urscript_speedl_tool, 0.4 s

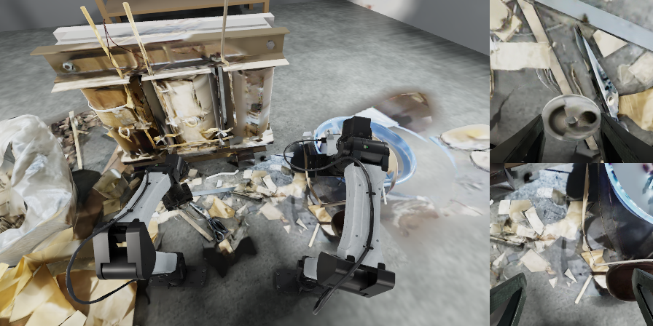R 257 520 395, 0 87 49, 100 0 -1, 98. L -259 720 374, -5 99 9, 87 0 50, 50. Camera 829, -1 78 63, 100 1 0

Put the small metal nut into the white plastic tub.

speedl(in_tool([0.000, 0.000, 0.000, 0.00, 0.00, 0.00]), a=5) # right
rq_move(0) # right
speedl(in_tool([0.064, -0.089, -0.012, 0.00, 0.12, -0.01]), a=5) # left
rq_move(234) # left
